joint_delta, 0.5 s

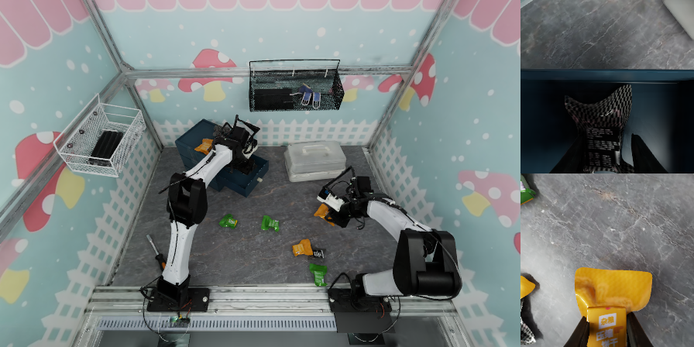R joints -2 81 46 -38 -25 -51, 285 -244 71, 28 40 -87, 80 -60 -1, 30. L joints -22 130 118 -53 4 9, 500 92 107, 36 -22 -91, -52 -85 0, 43. Camera -136 30 859, 63 0 -78, 0 -100 0

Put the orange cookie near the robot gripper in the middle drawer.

R500500500500500500470 L503503643361503503501
